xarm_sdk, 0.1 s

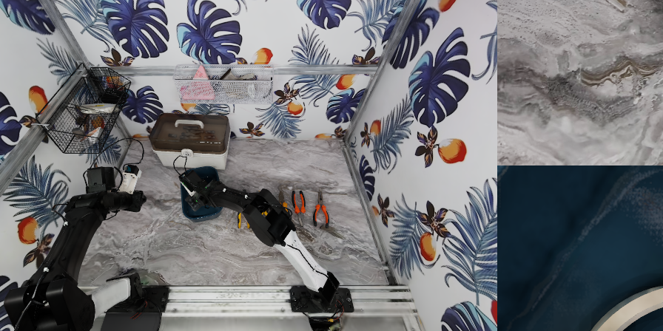R 376 162 18, 39 41 -83, 73 -68 1, 8. L 296 326 160, 55 -9 -83, -17 -99 0, 25. Camera -119 -64 882, 62 0 -79, 0 -100 0
right.set_servo_cartesian([375.8, 161.8, 18.0, 179.5, -34.2, 47.2])
right.set_gripper_position(74)
left.set_servo_cartesian([296.0, 326.3, 159.6, -180.0, -33.9, -9.7])
left.set_gripper_position(229)

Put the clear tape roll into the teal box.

right.set_servo_cartesian([374.2, 161.8, 19.7, 179.8, -34.2, 47.0])
right.set_gripper_position(0)
left.set_servo_cartesian([296.3, 326.3, 159.8, -180.0, -33.9, -9.8])
left.set_gripper_position(225)
